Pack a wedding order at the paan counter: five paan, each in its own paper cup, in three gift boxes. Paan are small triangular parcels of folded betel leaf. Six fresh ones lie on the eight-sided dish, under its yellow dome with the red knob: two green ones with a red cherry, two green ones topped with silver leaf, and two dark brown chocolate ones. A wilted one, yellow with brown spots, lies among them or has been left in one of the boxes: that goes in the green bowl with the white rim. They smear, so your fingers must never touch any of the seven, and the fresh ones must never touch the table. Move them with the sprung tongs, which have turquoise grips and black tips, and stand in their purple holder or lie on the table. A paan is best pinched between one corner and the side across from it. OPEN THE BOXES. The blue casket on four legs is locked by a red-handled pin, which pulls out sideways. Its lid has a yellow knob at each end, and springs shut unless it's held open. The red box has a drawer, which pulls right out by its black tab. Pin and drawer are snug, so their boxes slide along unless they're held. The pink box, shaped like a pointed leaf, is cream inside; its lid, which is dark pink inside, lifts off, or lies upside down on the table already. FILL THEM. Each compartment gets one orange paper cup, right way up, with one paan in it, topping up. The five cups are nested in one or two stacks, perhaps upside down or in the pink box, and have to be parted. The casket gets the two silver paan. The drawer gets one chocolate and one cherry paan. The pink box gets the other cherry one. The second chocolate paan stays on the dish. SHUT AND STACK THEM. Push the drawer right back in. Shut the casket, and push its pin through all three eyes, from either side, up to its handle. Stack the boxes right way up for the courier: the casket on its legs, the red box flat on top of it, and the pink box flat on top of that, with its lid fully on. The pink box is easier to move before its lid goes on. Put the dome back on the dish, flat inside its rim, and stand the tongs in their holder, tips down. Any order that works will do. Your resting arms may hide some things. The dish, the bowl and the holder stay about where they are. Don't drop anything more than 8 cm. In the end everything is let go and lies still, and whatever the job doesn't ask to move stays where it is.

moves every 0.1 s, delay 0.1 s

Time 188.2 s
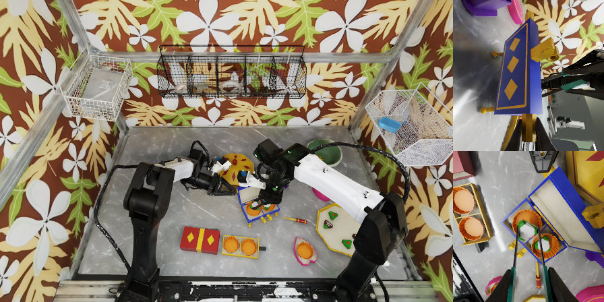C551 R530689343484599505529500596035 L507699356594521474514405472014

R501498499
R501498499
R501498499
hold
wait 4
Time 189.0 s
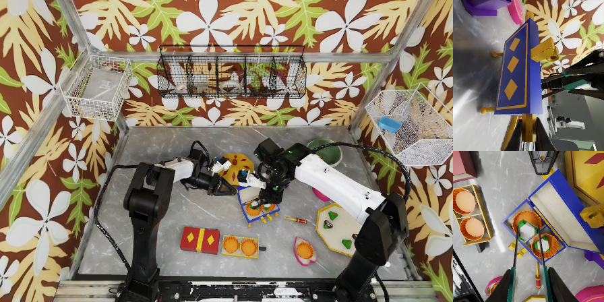C551 R529688343483598506529499596035 L507699356594521474514405472014

hold
R500504501
R499508502501500500500
R499511502
R499514501
R500515500
R500515499500500499500
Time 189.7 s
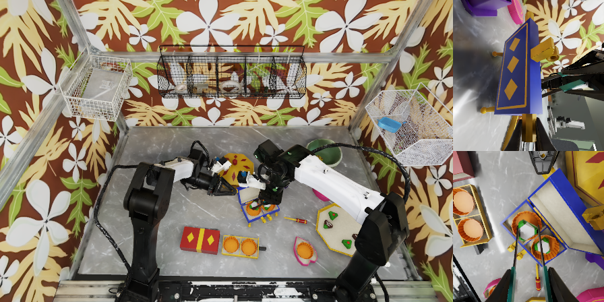C551 R529690343483598506529499596035 L507699356594521474514405472014

R500511500
R500508500
R500506501
R500506500
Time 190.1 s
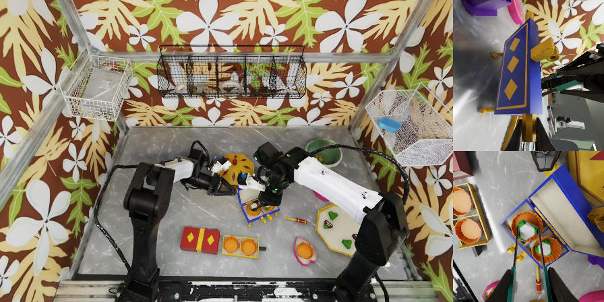C551 R529692343483598506529499596035 L507699356594521474514405472014

R500506500
R500506500
R501505500500500499514
R501504500
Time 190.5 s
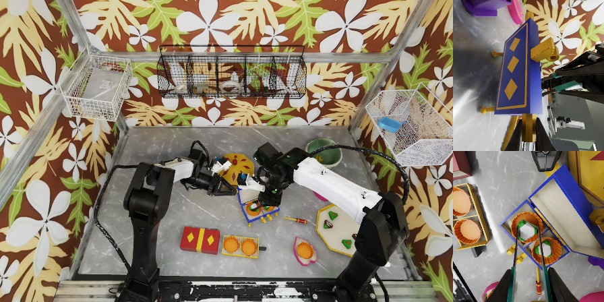C551 R529692343483598506529499596037 L507699356594521474514405472014

R501502500500500500496
R501501500500500500492
R501501500500500500492
hold
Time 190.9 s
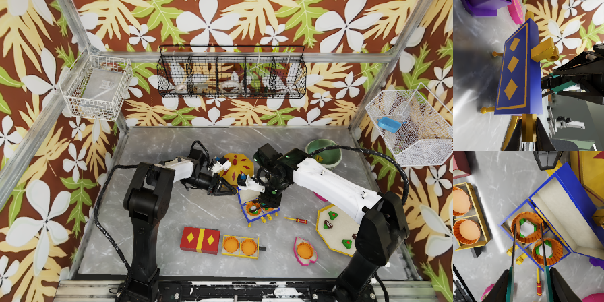C551 R529693343483598506529499596039 L507699356594521474514405472014

hold
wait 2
R501493500
R501487500
R502484499499500499500
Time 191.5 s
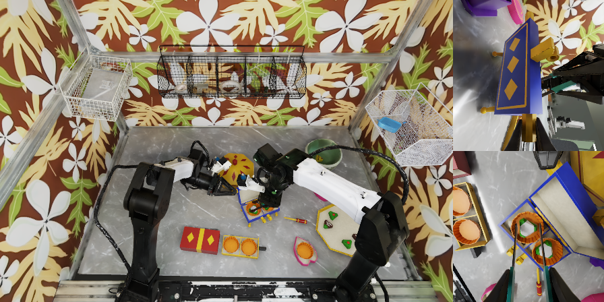C551 R529693343484598506529499596037 L507699356594521474514405472014

R502481499
R502479498499500499500
R505479496498499498500
R521479494498495493500
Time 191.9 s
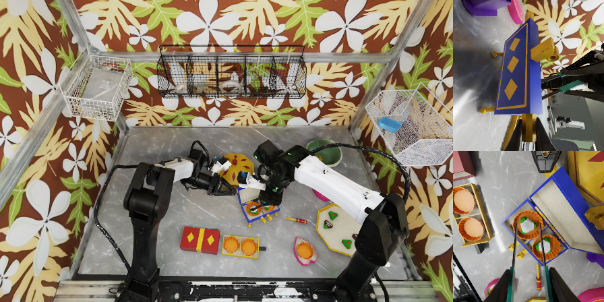C551 R530689343484599505529499596037 L507699356594521474514405472014

R537481493498491489500
R559486490498488483504
R574488490499486480500
R583493490500483478500 L500501502502500500490
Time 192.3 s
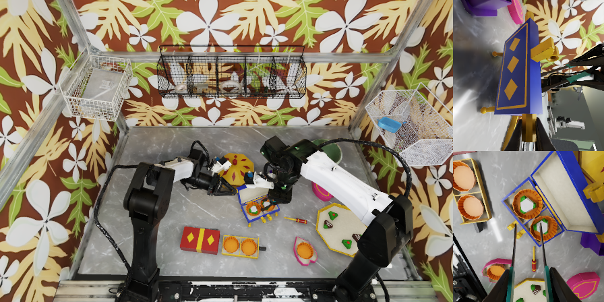C551 R539684342492600504522498598040 L507699356594521474514405472014

R586501487499481477500 L500502503
R586509488497481475500 L502501500512500504490
R584513490498480475500 L503499497521499508490
R581519491497480476500 L504497494529499511490
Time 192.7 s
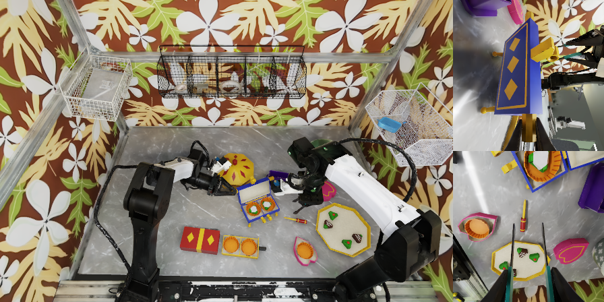C551 R565684339511599506507493599041 L507699356594522475514406470014

R578523492498480477500 L505494495533499513490
R559525496498484483500 L506496495532498513490
R542525500499488487500 L505497495531498512490
R522521501499492492500 L505498495531498512490
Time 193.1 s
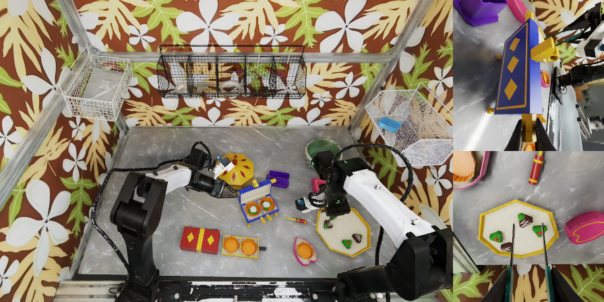C551 R588692334529596505493497600041 L508698352591539483524421444014

R511519500498495495500 L505498495532498512490
R506511500498498497500 L505500494532498512490
R505504500 L504500494532498512490
R505501500 L504501495532499511490
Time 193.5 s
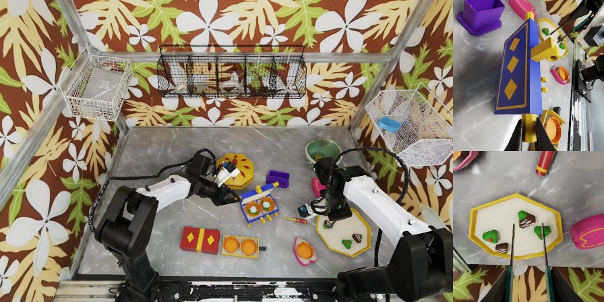C551 R590698334532595507487497599041 L510697348585552497532443424014

R505501498 L504501495532499511490
R505501497498500498500 L504502495532499511490
R505501497498500498500 L504502495533499511490
R505501497497500498500 L504502495533499511490
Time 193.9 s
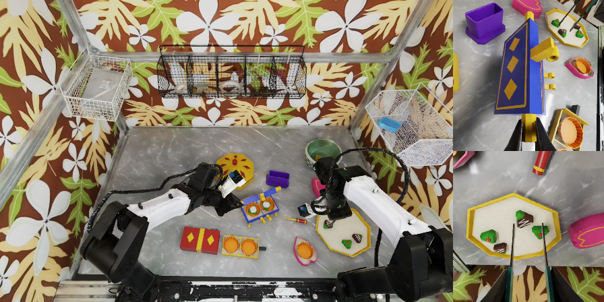C551 R591698335532594507487497599041 L511698343579560513537471412014

R503501497 L503503496533499511490
R502502497 L503504496533499510490
R501502497 L502504497533500510490
R500501498 L502505497532500510490
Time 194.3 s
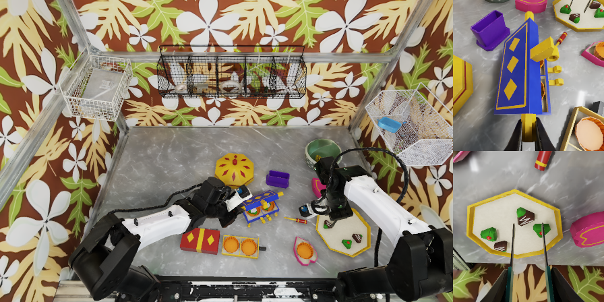C551 R592698334533594506487498599041 L513700339571562532538503408014

L502505498532499510490
L502505498532499510490
L501505499532499510490
L501506500532499510490
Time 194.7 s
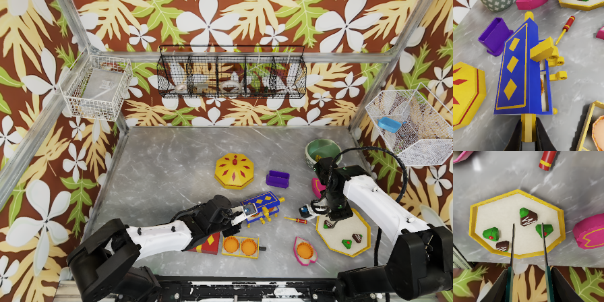C551 R592698334534594505487500599041 L514703336565559549535534413014

L502506501532499509490
L501508501525500508490
L501508499518501507490
L500505500511501504490
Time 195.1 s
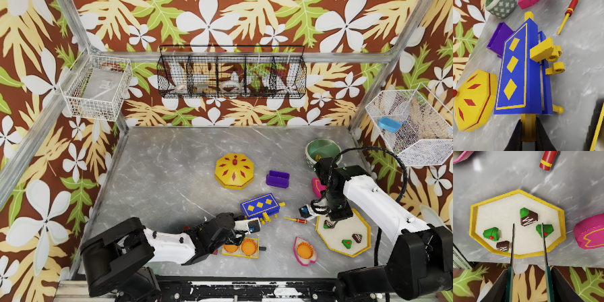C551 R592698334534594505487500599041 L514707334560550563529559425014

L500503500506501502490
L500501500504501501521
L500501499503501501521
L500501499502501501517
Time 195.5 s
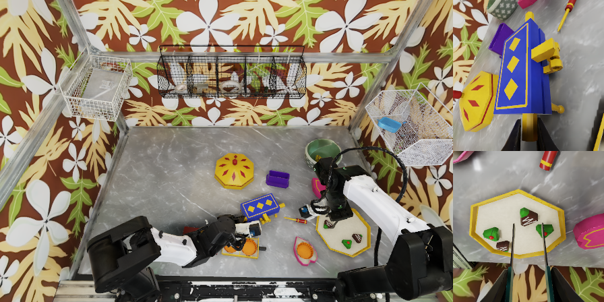C551 R592698334534594505487500599041 L514708334558549565528563428025

L501499500
L499495497502501500500
L496494494
L493489490501500500500
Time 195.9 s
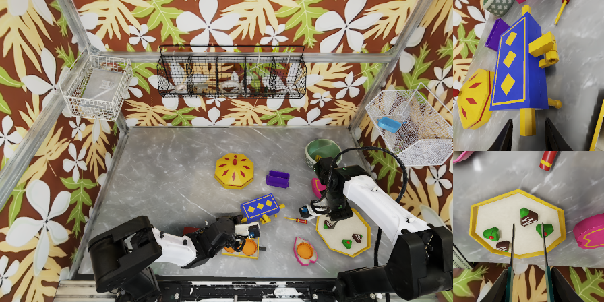C551 R592698334534594505487500599041 L513710333557550565525564428034

L490483488
L490473486502500497500
L488470485502500495500
L491479489501500496500
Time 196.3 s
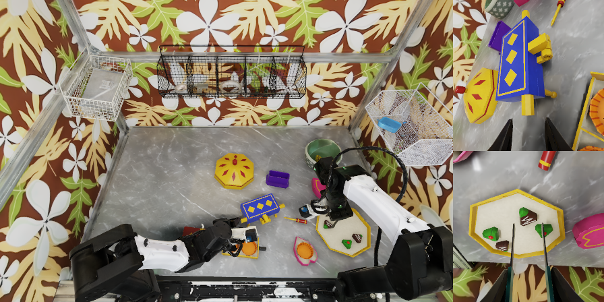C551 R592698334534594505487500599041 L510705329558549565525565428034

L494489494
L497499498
hold
L500497499
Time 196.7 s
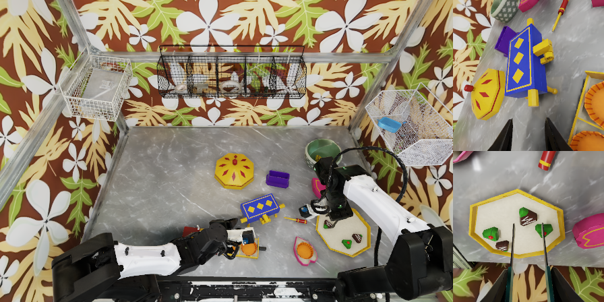C551 R592698334534594505487500599041 L508702327559548565525566429034

L501496500
L501495500
L502495500
L502495500
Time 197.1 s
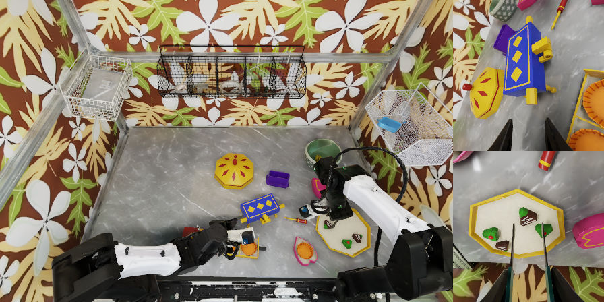C551 R592698334534594505487500599041 L508702327559549565525565428034

L501496501
L501497501
L501497501
L501498501
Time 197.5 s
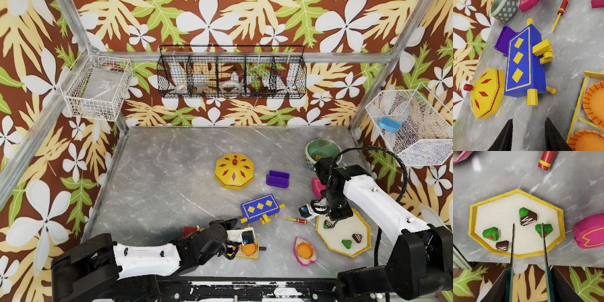C551 R592698334534594505487500599041 L508702327559548565526565428034

L501498501
L501498501
hold
hold
hold
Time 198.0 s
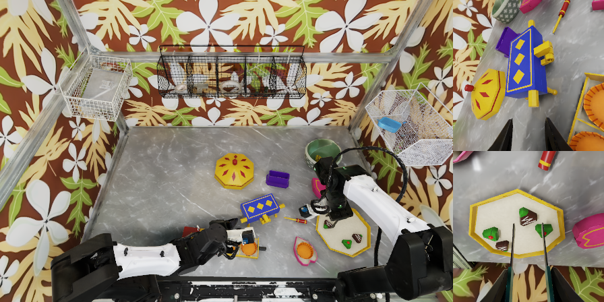C551 R592698334534594505487500599041 L508701327559547565526565429034

R500504501501500500500
R500508503
R500512503
R500516501
R501518497
R501518495
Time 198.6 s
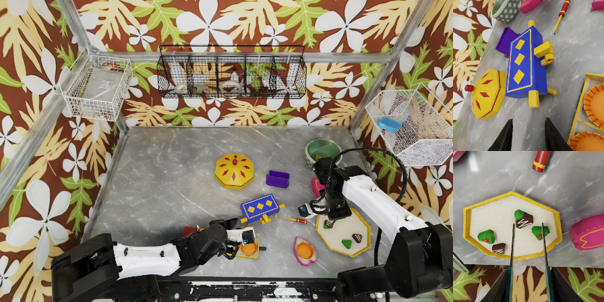C551 R592700335534594506487498599041 L508701327559547565526565429034

R501514495
R501510497
R501506498
R501505497
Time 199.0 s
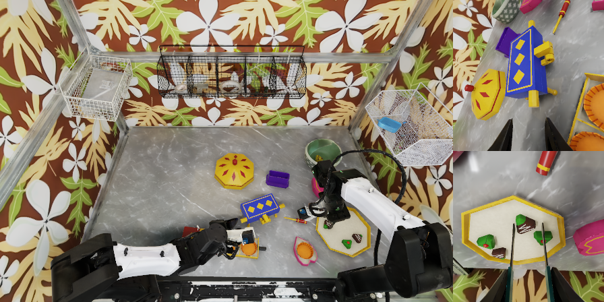C551 R592703335534594506487498599041 L508701327559547565526565429034

R501505496499500500495
R501505496499500500495
R501504497499500500492
R501503498499500500492
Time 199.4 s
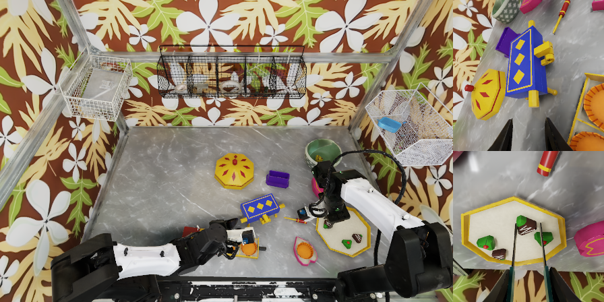C551 R592703334534594506487499599037 L508701327559547565526565429034

R500501499500500500492
R500501499500500500492
R500501499500500500495
R500501499500500500495
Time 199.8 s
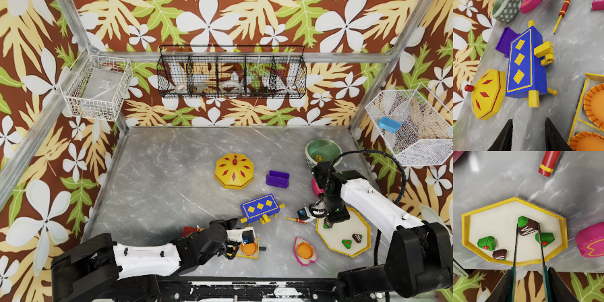C551 R592704334534594506487499599035 L508701327559547565526565429034

R500495500501500500506 L489494506491493501500
R500489501 L477487513482487501500
R500486500 L466479521474480500500
R500483498 L458481524469476500500
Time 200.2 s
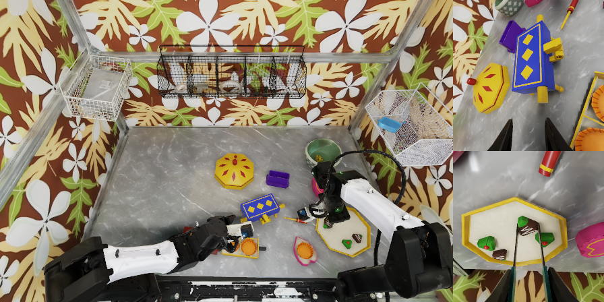C551 R592704334534594505487499599035 L506696331555551567534560427034

R500479498500500500500 L452497521463473501500
R500476499 L448509517458471502500
R501472499499501500500 L447515515456469500500
R501469497 L450517513456468498500
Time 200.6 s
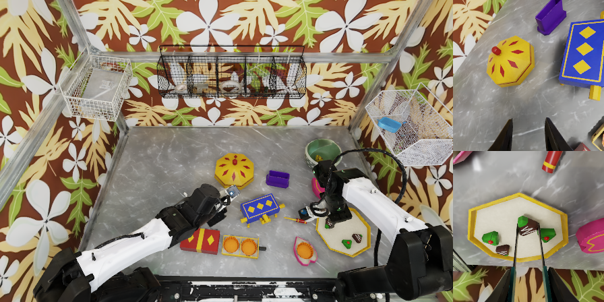C551 R592700333534594505487500599035 L492686345537566565560537429034

R487467494499495500500 L452521510458467496500
R472467490499489499500 L455523509460466494500
R454468487499482499500 L465522506468473495500
R445469486500479500500 L475517504477480495500
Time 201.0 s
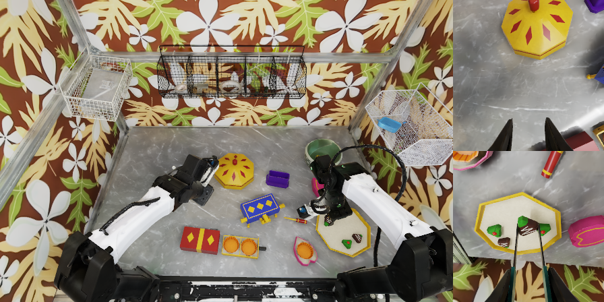C551 R586693333533594507479501598035 L477689356520584550584511447034

R441474485501477500500 L488512496485489497500
R438479484501476500500 L496507493490495498500
R435486484500475500500 L499505492493498499500
R434489486500475499500 L499504493494499499500
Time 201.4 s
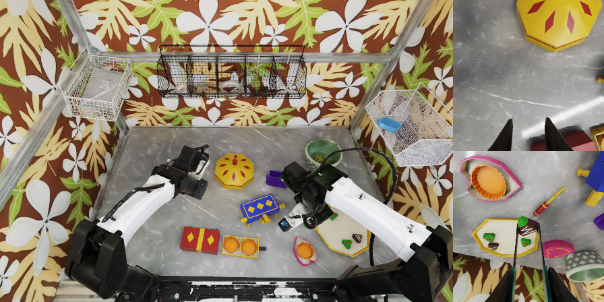C551 R565687328529594518449499586035 L473692358517589542591503458034

R433492487501475500500 L499504494495499499500
R432493487501474500500 L499504495495499500500
R431495487501473501500 L499504496496499500500
R430497488502472501500 L498503498497500500500
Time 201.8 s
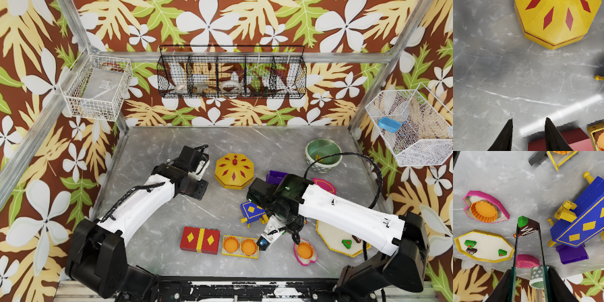C551 R542686323523594525426500567035 L473692357517590539591501458034

R428500489502471501500 L498502498
R426503489502470502500
R427510490502471502500
R429516490502472502500
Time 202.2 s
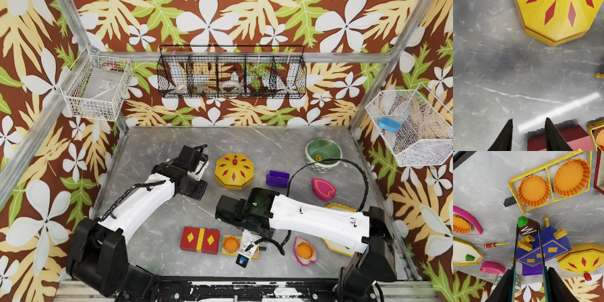C551 R520689318514594530409500541035 L472693356517591537591500459034

R446516492502478501500
R460513495502484501500
R477503498502490501500
R485496501502494502500
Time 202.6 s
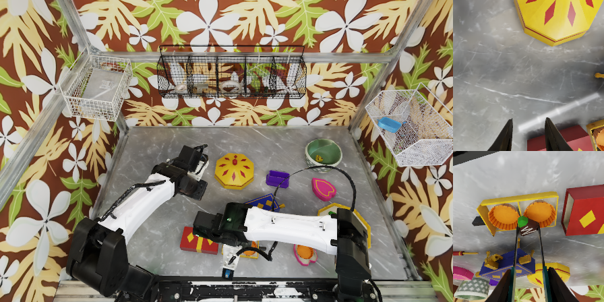C551 R506696315509595531402502521035 L472693356517591537591500459034

R489493502502496502500
R491494501502497502500
R491494501502498502500
R492494501502498502500
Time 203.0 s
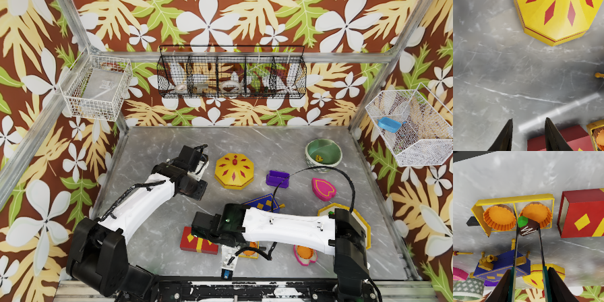C551 R504696315507595532402501519035 L472693356517591537591500458034

R493495501
R496498501
hold
hold
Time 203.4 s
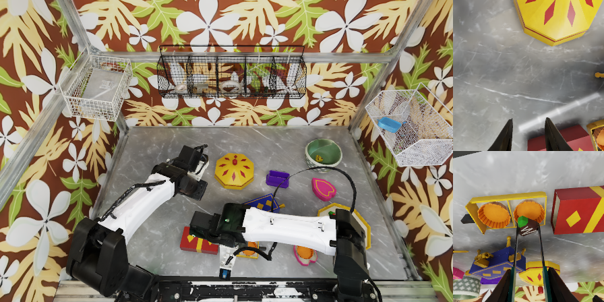C551 R502695315505594533402499517035 L472693356517591537591500458034

hold
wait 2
R497502501
R494505503
R495507503
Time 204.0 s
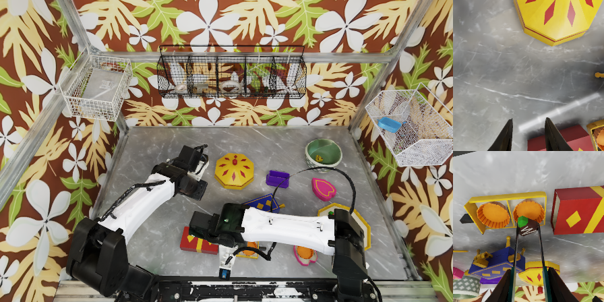C551 R502695315505594534401499517035 L472693356517591537591500458034

R497509502
R500508501
R501509501
R504512500
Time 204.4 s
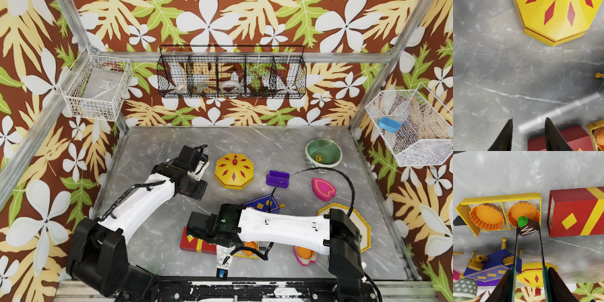C551 R500697316504594534401498517035 L472693356517591537591500458034

R506514500
R506512500
R505508500
R504505500
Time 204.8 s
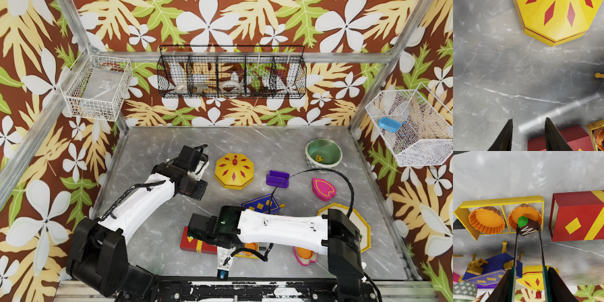C551 R500699316505594534401499517035 L472693356517591537591500458034

R505505500
R506505500
R506505500
R505503500500501499514
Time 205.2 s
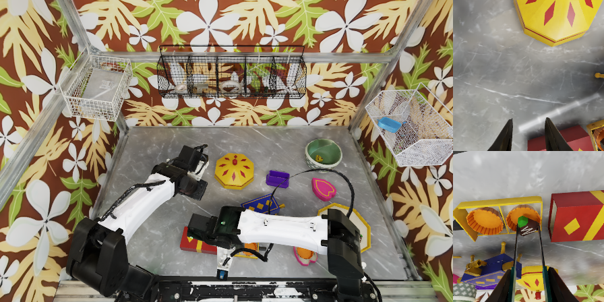C551 R500700316504594534401499517035 L472693356517591537591500458034

R503501501
R502500501500501500495
R501498501500501500492
R500498500500500500492
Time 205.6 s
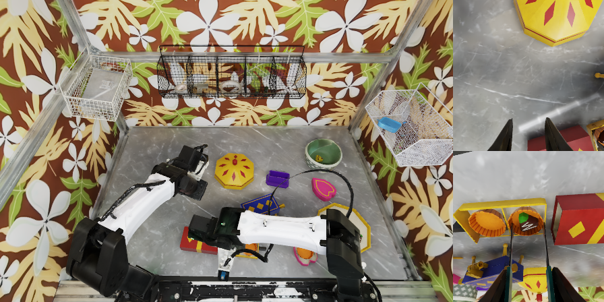C551 R501701316505594534401500517041 L472693356517591537591500458034

R500498500
R500498500
R500498500
hold
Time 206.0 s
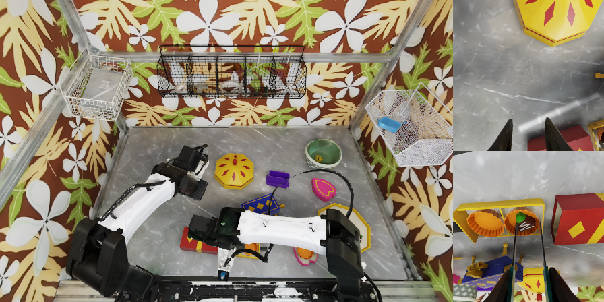C551 R501701316505594534401500517037 L472693356517591537591500458034

hold
hold
hold
hold
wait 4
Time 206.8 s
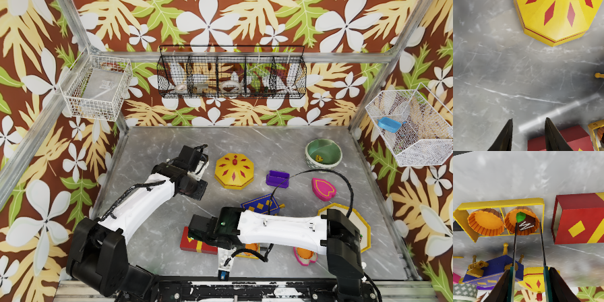C551 R501700316506594534401500517037 L472693356517591537591500458034

hold
R500492500500500501500
R500484500
R501480500
R502479499
R505481498500501501500
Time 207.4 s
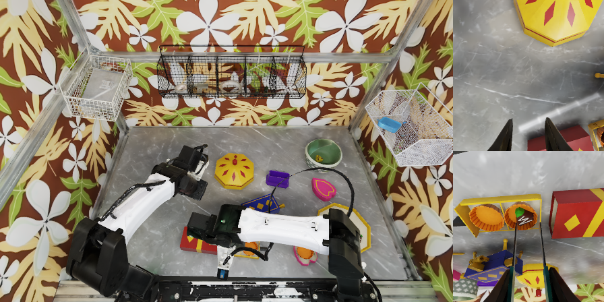C551 R501697316505594534401500517037 L472693356517591537591500458034

R505480498
R520481499500509500500
R534483500500515500500
R556484500500524500504
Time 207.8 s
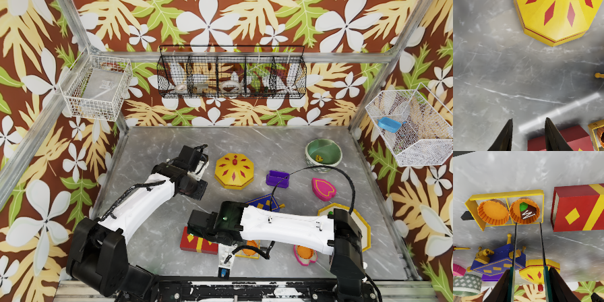C551 R503692315507594533402500519037 L472693356517591537591500458034

R572486500501529499500
R582490500501533499500
R584493499501534499500
R584498498500535499500
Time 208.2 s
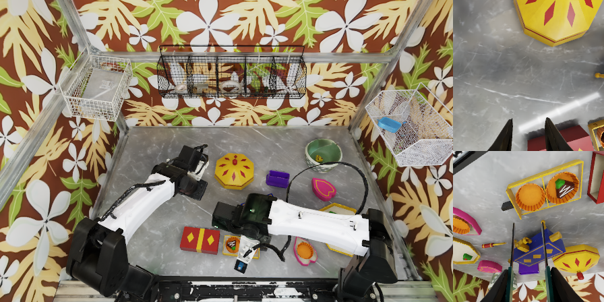C551 R524687316515594531411500545041 L472693356517591537591500458034

R584500498500535499500
R582503497500534499500
R581504496499533499500
R580506496499532499500
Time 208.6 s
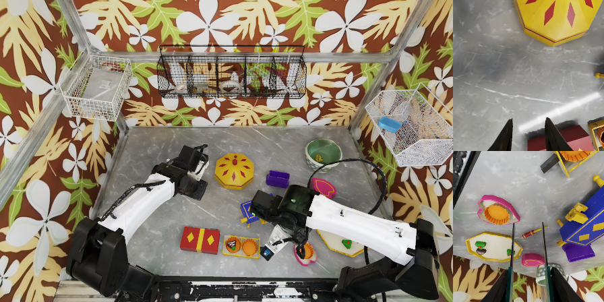C551 R551685317526593525433499574041 L472693356517591537591500458034

R579508496499531499500
R578510497499529499500
R576512498499528499500
R575516500499526499500
